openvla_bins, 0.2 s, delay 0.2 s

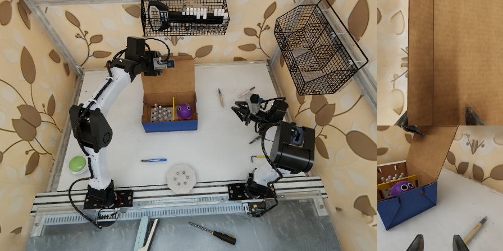R 214 -88 891, -81 -45 37, 58 -72 38, 30. L -127 -287 892, 44 -33 84, 3 94 35, 53. Camera 889, -1 -48 -88

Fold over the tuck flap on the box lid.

128 128 128 128 128 128 84 128 129 128 132 128 128 75
